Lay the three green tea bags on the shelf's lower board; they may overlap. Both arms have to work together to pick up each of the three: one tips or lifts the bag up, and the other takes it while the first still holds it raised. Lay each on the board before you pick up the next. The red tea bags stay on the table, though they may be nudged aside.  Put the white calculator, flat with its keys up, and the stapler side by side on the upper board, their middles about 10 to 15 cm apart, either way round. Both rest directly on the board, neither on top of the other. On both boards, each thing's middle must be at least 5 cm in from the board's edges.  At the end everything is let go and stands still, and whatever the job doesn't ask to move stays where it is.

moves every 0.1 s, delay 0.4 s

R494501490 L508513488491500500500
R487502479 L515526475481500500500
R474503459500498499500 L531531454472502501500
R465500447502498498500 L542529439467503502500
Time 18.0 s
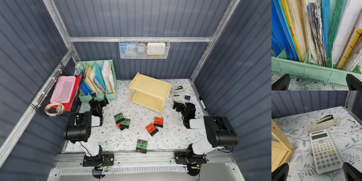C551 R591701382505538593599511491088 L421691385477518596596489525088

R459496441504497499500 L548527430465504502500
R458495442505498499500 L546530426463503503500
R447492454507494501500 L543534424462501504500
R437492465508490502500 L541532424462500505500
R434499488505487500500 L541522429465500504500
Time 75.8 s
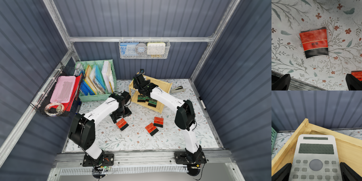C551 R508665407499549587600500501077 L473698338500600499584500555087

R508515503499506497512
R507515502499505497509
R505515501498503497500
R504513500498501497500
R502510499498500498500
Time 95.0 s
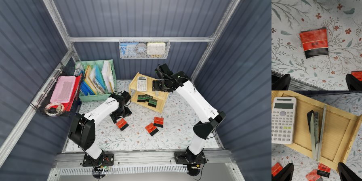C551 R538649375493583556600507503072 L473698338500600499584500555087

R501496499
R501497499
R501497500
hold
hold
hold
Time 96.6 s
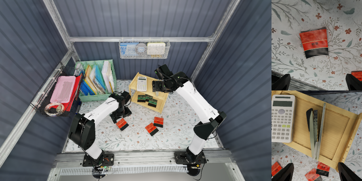C551 R538649374493583555600506503072 L473698338500600499584500555087

hold
hold
hold
hold
hold
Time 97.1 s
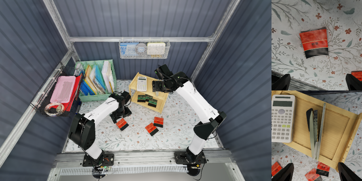C551 R538649374493583555600506503072 L473698338500600499584500555087

done
